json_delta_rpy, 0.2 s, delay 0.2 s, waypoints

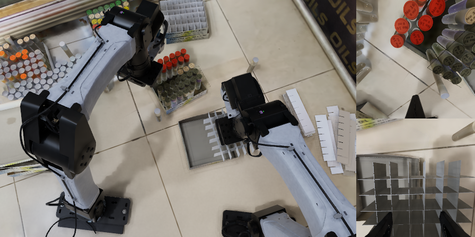R 246 -132 110, 21 3 -98, 37 -93 5, 63. L 343 126 129, -2 0 -100, -34 -94 1, 0. Camera 35 -3 810, 30 3 -95, 11 -99 0

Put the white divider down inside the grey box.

{"right": {"position": {"x": -10.6, "y": 19.6, "z": 10.0}, "rotation": {"roll": -1.7, "pitch": -0.7, "yaw": -1.6}, "grip": 0.60}, "left": {"position": {"x": -0.1, "y": -0.1, "z": 0.1}, "rotation": {"roll": 0.1, "pitch": 0.1, "yaw": 0.1}}}
